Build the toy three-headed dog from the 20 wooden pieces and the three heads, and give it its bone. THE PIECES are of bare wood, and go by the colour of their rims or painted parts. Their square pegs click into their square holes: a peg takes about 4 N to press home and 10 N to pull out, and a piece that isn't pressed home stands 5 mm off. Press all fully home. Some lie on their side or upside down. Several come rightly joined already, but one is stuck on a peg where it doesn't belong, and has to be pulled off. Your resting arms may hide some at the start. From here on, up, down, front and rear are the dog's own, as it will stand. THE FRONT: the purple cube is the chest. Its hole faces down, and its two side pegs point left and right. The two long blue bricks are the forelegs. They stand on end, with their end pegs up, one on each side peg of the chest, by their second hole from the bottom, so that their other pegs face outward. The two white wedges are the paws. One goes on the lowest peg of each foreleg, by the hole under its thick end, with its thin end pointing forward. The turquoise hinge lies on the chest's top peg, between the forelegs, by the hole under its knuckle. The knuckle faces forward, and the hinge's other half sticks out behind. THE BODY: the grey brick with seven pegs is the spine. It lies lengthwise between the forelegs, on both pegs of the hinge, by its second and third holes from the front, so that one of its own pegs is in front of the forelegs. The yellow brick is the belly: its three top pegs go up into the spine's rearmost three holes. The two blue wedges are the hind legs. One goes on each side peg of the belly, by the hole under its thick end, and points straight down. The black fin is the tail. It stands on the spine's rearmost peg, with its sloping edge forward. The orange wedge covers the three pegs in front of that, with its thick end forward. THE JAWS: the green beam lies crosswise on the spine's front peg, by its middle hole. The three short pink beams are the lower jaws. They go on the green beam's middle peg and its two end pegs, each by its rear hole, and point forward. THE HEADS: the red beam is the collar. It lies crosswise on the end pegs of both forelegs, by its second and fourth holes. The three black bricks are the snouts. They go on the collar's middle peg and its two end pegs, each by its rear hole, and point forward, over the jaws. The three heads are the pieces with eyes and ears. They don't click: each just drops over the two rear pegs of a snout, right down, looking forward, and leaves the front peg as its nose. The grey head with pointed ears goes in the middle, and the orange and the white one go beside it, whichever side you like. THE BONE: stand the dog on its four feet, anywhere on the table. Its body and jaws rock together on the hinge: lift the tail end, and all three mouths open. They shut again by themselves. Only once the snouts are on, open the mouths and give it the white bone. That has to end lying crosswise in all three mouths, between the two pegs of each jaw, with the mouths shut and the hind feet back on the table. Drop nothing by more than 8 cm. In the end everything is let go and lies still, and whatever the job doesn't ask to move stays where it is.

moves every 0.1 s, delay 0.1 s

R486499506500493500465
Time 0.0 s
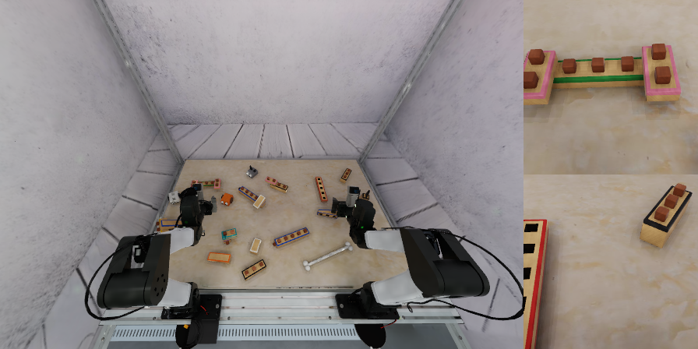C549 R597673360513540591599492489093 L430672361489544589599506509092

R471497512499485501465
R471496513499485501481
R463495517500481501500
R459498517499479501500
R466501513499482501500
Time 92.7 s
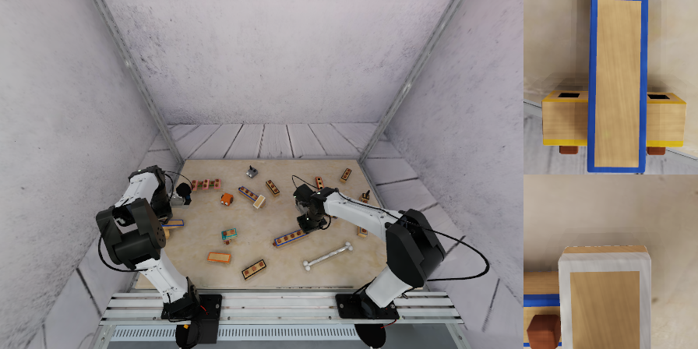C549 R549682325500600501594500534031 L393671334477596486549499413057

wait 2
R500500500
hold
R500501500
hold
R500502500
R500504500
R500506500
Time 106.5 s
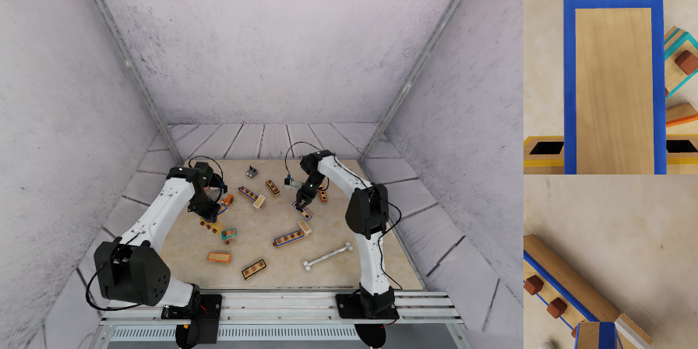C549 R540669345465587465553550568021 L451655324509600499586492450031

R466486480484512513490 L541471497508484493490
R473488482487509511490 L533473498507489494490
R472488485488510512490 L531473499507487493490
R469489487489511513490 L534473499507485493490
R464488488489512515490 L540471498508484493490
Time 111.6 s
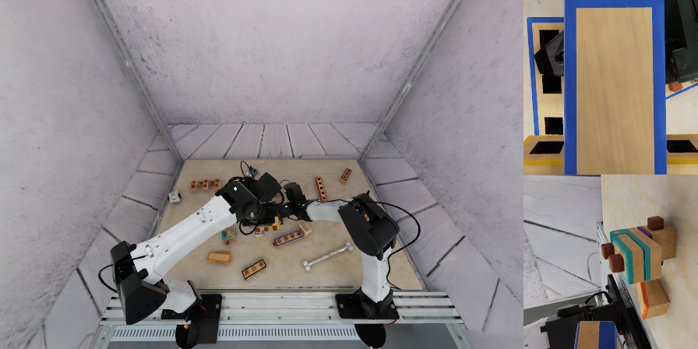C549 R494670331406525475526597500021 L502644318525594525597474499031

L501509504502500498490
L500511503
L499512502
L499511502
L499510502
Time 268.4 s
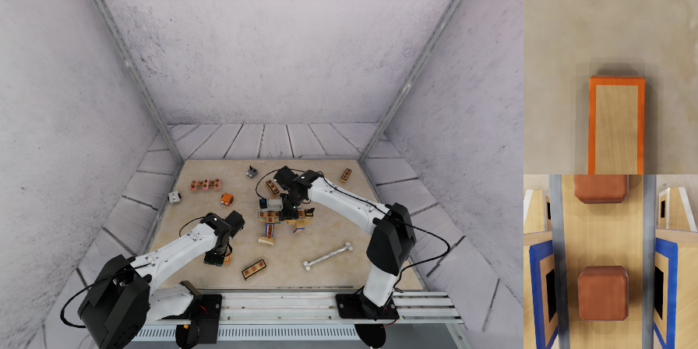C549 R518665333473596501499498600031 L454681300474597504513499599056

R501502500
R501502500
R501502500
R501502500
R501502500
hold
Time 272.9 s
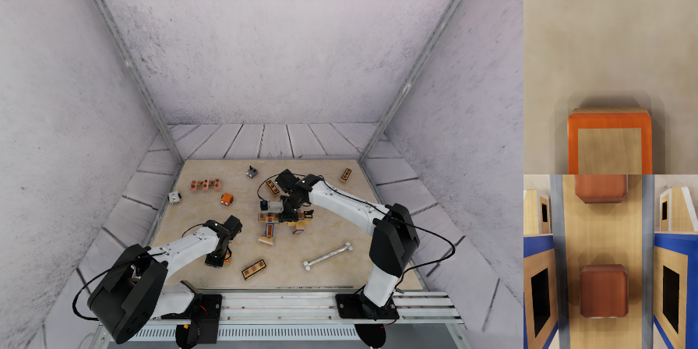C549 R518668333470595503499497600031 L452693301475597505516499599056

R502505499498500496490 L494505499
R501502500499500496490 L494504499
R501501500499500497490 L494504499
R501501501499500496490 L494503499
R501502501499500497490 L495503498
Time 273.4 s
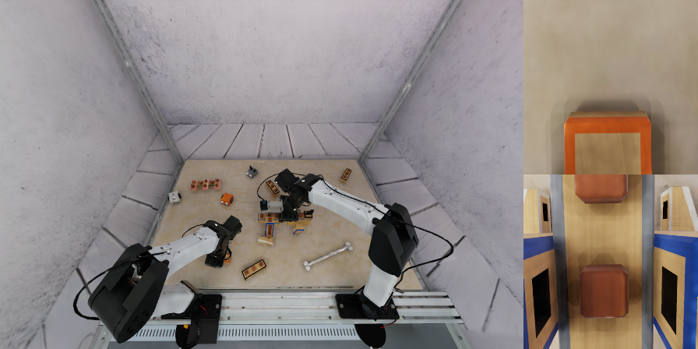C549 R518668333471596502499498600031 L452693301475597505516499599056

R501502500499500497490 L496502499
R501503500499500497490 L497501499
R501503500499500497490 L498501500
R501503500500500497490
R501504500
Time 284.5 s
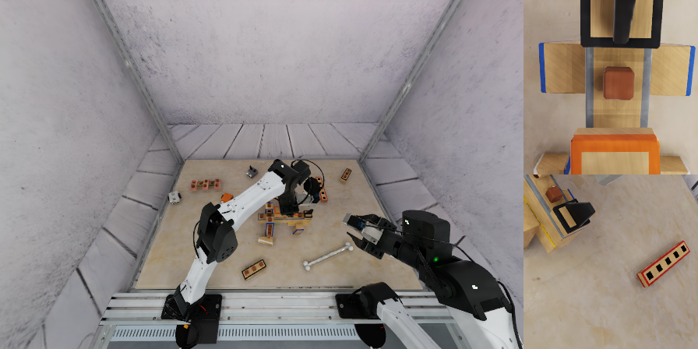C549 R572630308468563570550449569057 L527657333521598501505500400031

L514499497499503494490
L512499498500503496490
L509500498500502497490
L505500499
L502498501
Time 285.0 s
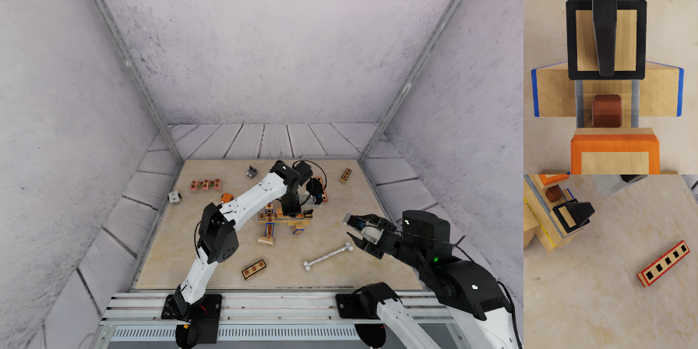C549 R572630308468563570550449569057 L531657332525597500502499400031

L499498501
L498499501
L498499501
L498499501
L498499501
L498499501
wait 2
L502500501
L505500502500499501490
L507501504
L508503504
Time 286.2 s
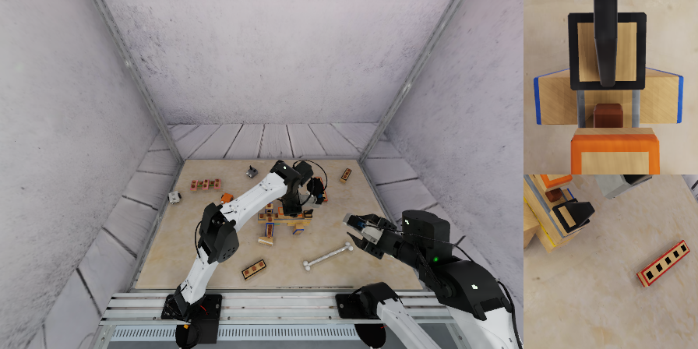C549 R572631308468563570550449569057 L532657332527596500502500400031

L506506501
L506506499
L505504500
L504502500
L502500501
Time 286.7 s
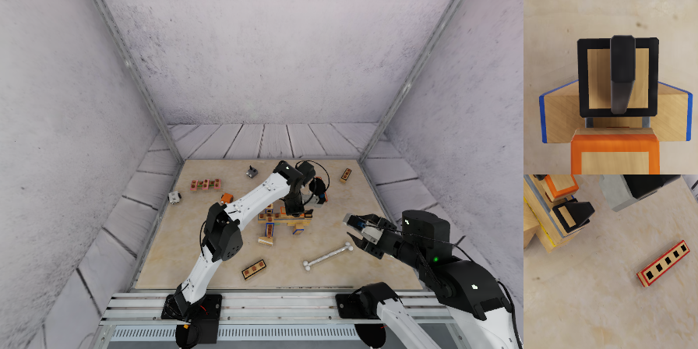C549 R572631308468563570550449569057 L534659333527596500501499400031

L502500501
L502500501
hold
hold
hold
hold
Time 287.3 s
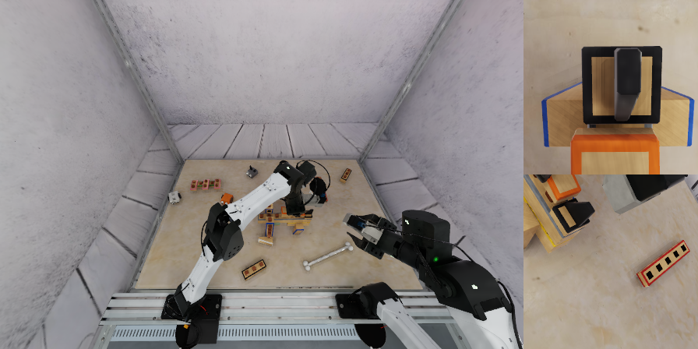C549 R572631308468563570550449569057 L535659333527596500502500400031

hold
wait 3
L500499499
L500498498500501500490
L500499498
L500500498
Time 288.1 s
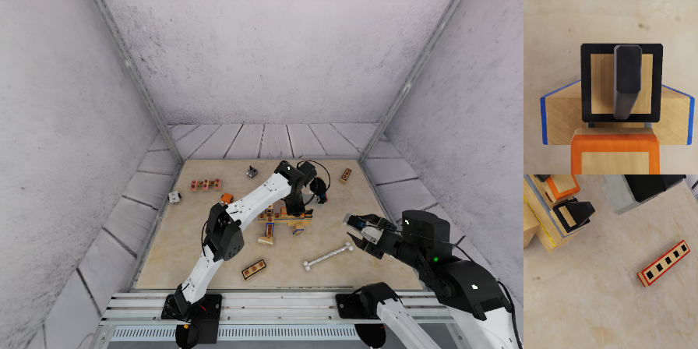C549 R572631308468563570550449569057 L535659333526597500502500400031

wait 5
L500501499
L499502498
L499501499
L499501499
hold
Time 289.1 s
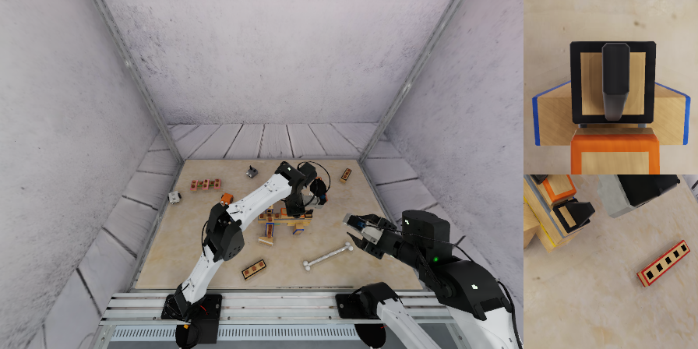C549 R572631308468563570550449569057 L535660332525597499502499400031

L500500500
hold
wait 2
L500501500
hold
L500502500
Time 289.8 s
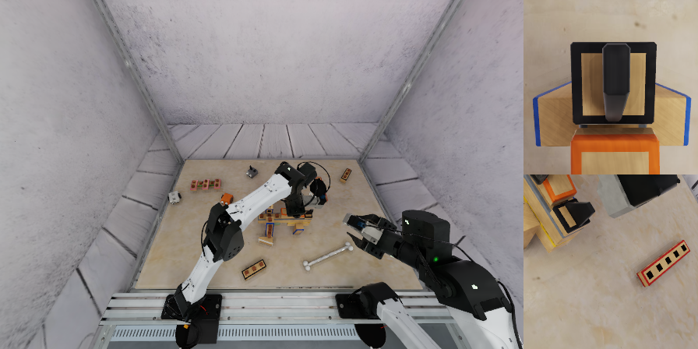C549 R572631308468563570550449569057 L535660333526597500502499400031

L500502500
L500503500
L500504500
L500505500
L500507500
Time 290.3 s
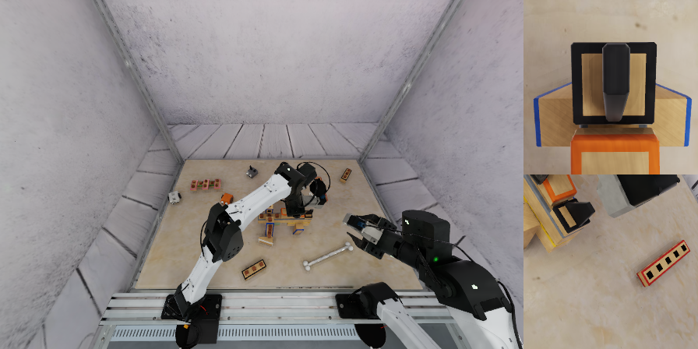C549 R572631308468563570550449569057 L535660333526597500502500400031

L500507500
L500507500
L500507500
L500507500
L500507500
L500507500
L500507500
L500507500
L500507500
L500507500
L500507500
L500507500
L500507500
L500499500
L499492500
L500492500
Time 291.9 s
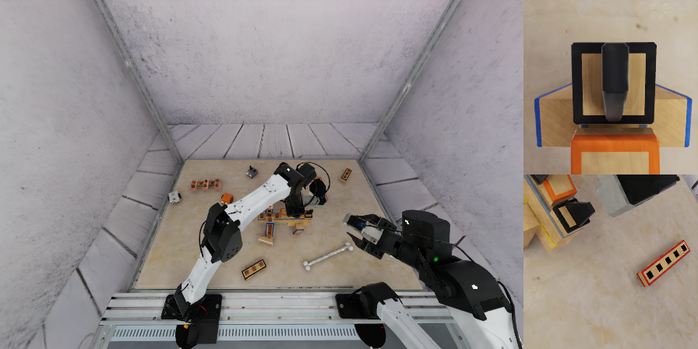C549 R572631308468563570550449569057 L535660333526596500502500400031

L501491501
L500493500
L501496501
L501498501
L501499501
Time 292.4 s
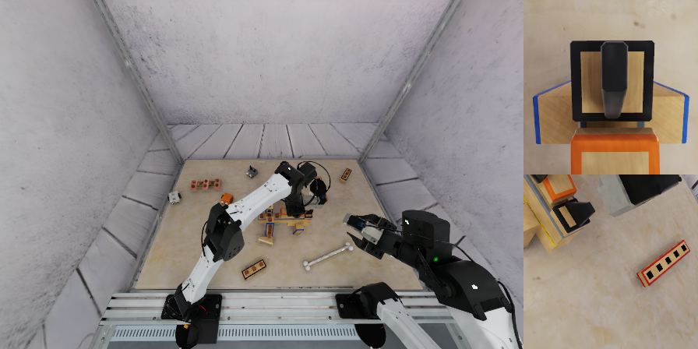C549 R572631308468563570550449569057 L534659332525597499502499400031

L501498501
L501497501
L500497500
L500497500
L500497500
L500497500
L500497500
L501497500
L501497501
L501497501
L501497501
L501497501
L501497501
L502499502
L503501502
L503501502
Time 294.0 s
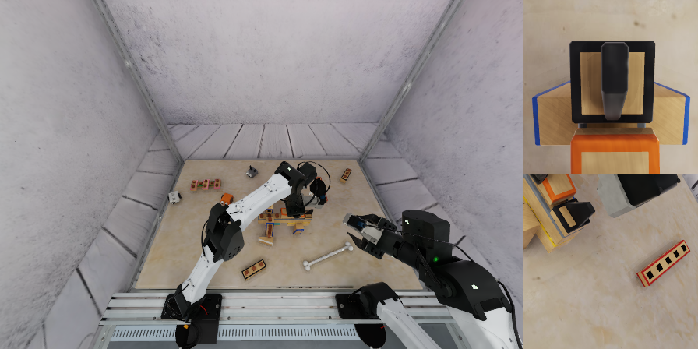C549 R572631308468563570550449569057 L535659332525597500502499400031

L502501501
L501502501
L501502501
L501503501
L501503501
L501504501
L501505501
L501507501
L500509500
L500509500
L499507499
L499504500
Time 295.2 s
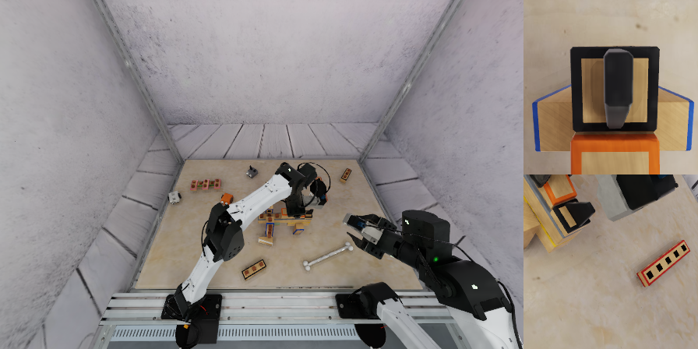C549 R572631308468563570550449569057 L535660333526597500502499400031

L499504500
L499504500
L499502499
hold
hold
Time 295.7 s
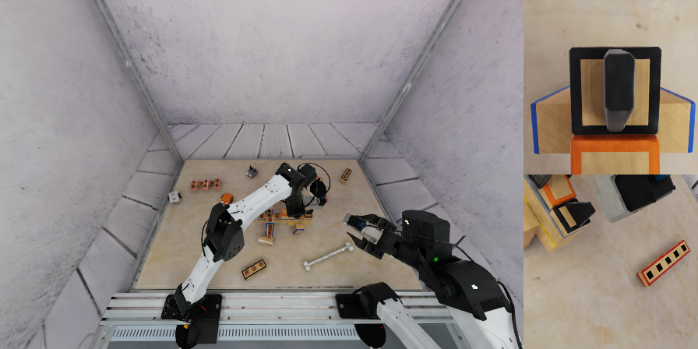C549 R572631308468563570550449569057 L535661333526597500502499400031

hold
hold
hold
hold
hold
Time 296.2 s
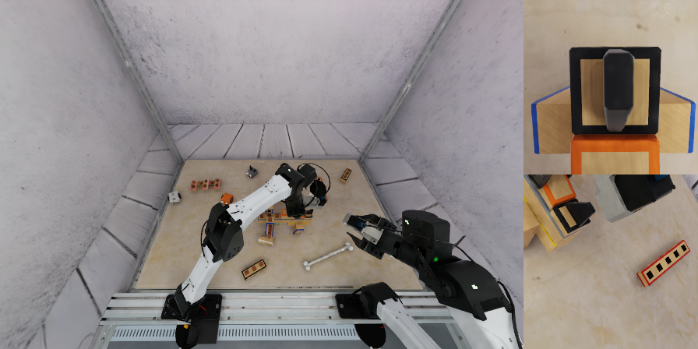C549 R572631308468563570550449569057 L535661333526597500502500400031

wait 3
L496516498498500503490
L494531496497500505490
L494531496497500505490
L493544496495500508490
L490558494492500511490
L490556494492500511490
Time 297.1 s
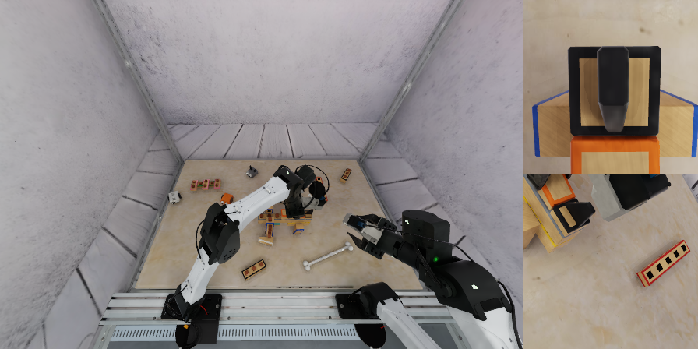C549 R572631308468563570550449569057 L535662333528596502502502400031

L488560493492500512490
L486565492491500514490
L486565492490500514490
L486564492490500515490
L489547494491500513490
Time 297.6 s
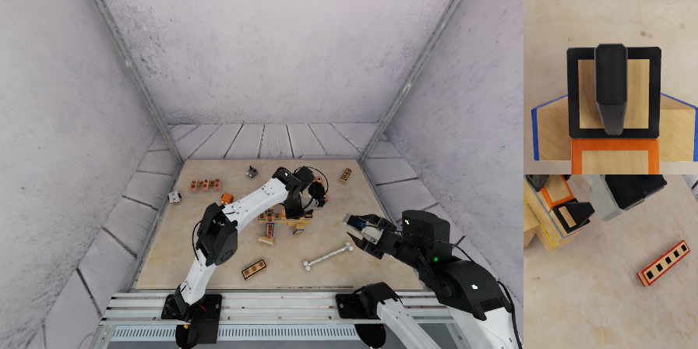C549 R572631308468563570550449569057 L535662333530595503502503400031

L493530496493500510490
L495515498495500508490
L499498501497500505490
L499499501498500504490
L498500500499500504490
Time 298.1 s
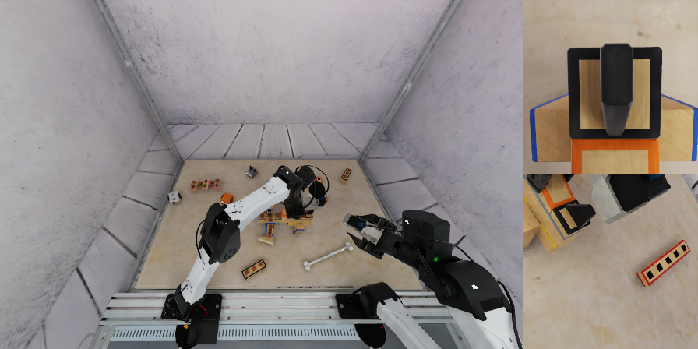C549 R572631308468563570550449569057 L536662333529596501502500400031

L497500500500500503490
L497500500500500503490
L497500500500500503490
L497500500500500503490
L497500500500500503490
L496501500
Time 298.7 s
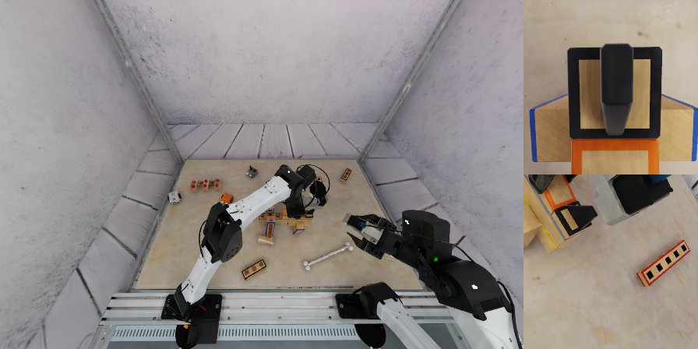C549 R572631308468563570550449569057 L536662333528596500502500400031

L496501499
L496501499
L496500499
L497500499
L497500499
L497501500499500501527
L497500500499500501527
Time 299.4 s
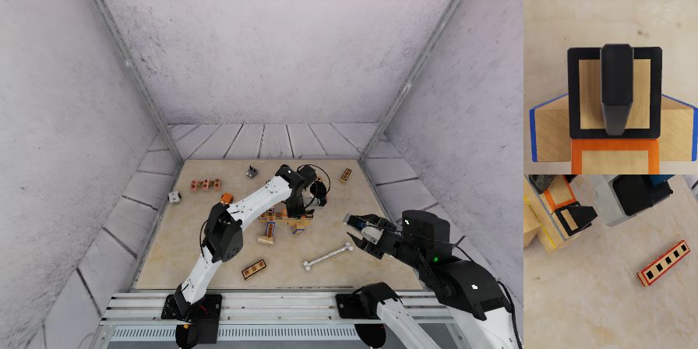C549 R572631308468563570550449569057 L536662333527596500501500400032

L498500500499500501524
L507498503501500497500
L510496505502500495500
L510496505502500495500
L509497504501500495500
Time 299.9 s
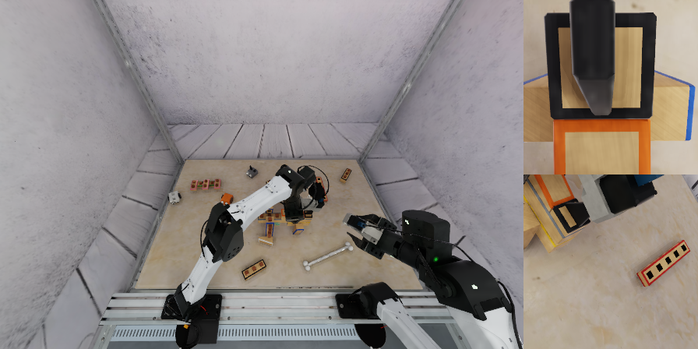C549 R572631308468563570550449569057 L533663332521598499502499400057

L503484504501500496500
L497472504500499497500
L485459504500496497500
L473455503498493499500
L459467506497488501500
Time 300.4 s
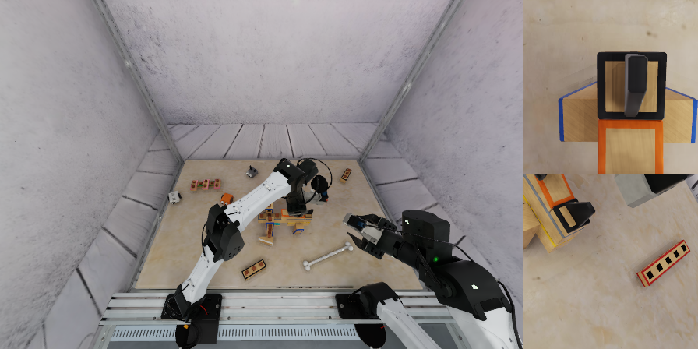C549 R572631308468563570550449569057 L535654335528596504503503400057

L453471509498485500500
L454478508499484499500
L455478509501482498500
L457478512503481497500
L461481514504482496500
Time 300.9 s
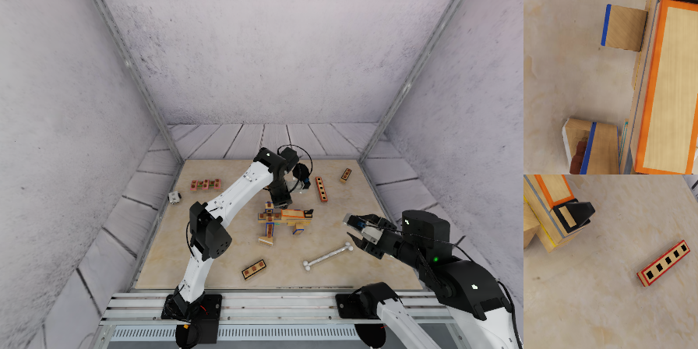C549 R572631308468563570550449569057 L518648340525597506520500402057

L460484517504481496500
L459487519505480496500
L462488518505482497500
L460489518506481497500
L460490519506481496500
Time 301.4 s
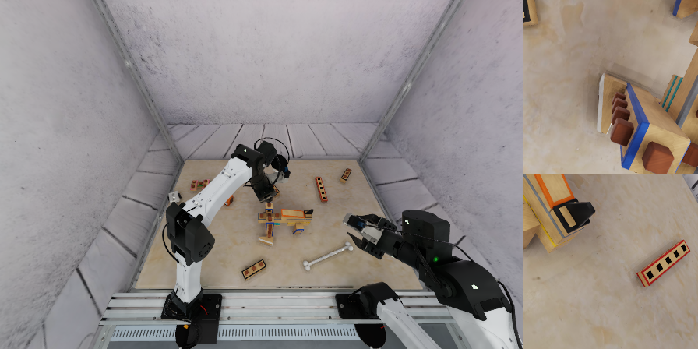C549 R572631308468563570550449569057 L503645347526596513542501409057

L461491517506482497500
L460492519506481497500
L460494519506481497500
L462495516506482497500
L461496517506481497500
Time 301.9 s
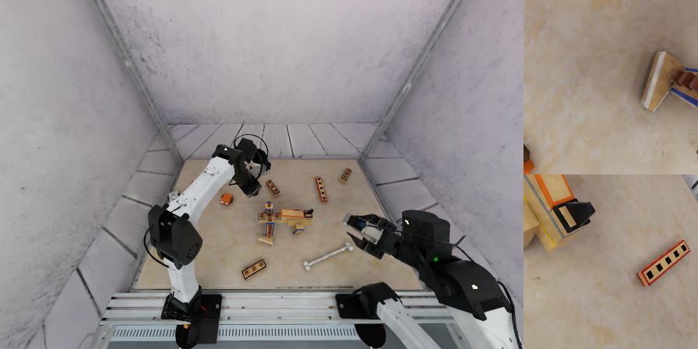C549 R572631308468563570550449569057 L488646354524595521561503421057

L460497518507481497500
L462497518507482497500
L460500519507481497500
L461500519507481497500
L462501518507482497500
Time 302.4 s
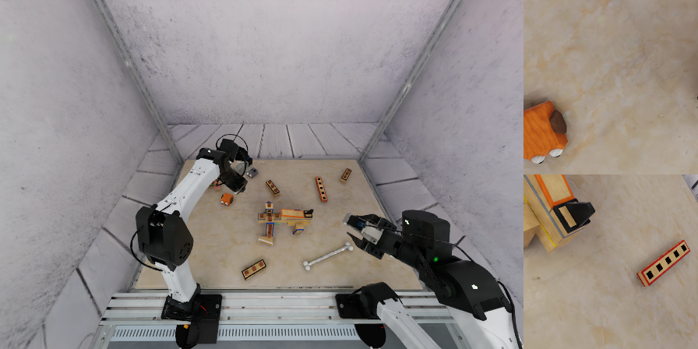C549 R572631308468563570550449569057 L473650361520594529577503436057

L461502518507482497500
L461504519508481498500
L461505519508481498500
L461506519508481498500
L460506520508481498500
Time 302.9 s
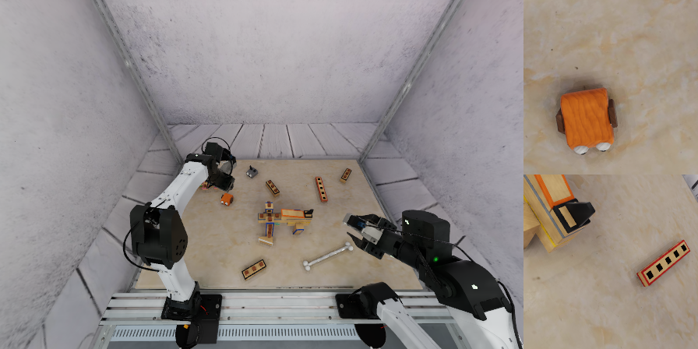C549 R572631308468563570550449569057 L456657368515592536590502457057

L460509520507481498500
L472505515506486499500
L472511515505486499500
L470518516504486499500
L463526517503483499500
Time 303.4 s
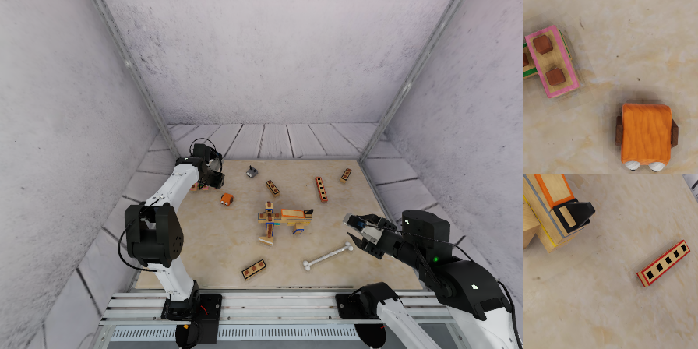C549 R572631308468563570550449569057 L446659373511589544596503472057

L469521513502486499500
L470521513503486499500
L471520515504486499500
L467523516504484499500
L471521512502486500500
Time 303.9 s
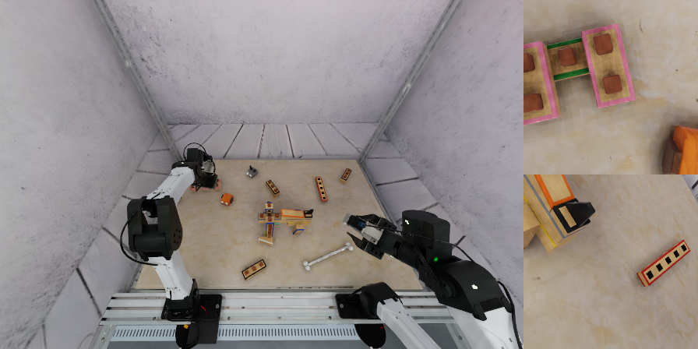C549 R572631308468563570550449569057 L435667379505588547599501487057

L475520509502488500500
L481516508503490500500
L482516507503491500500
L482516505502491500500
L484515504502492500500
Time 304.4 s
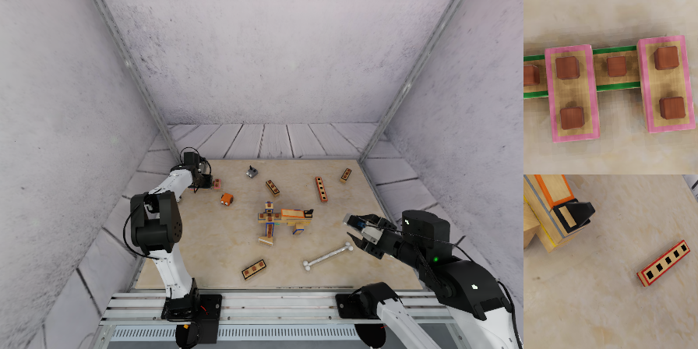C549 R572631308468563570550449569057 L428674382501587548600500498057

L486512503501493500500
L487511503501494500500
L488510502501494501500
L488510502501494501500
L488509502501494501500
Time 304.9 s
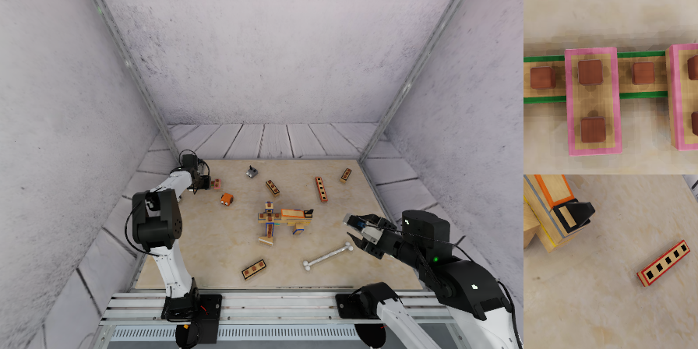C549 R572631308468563570550449569057 L425678384499587549600499503057

L489508501501495500500
L490507499501496500500
L492505499501496501500
L494504498500497501500
L495504498500497501500
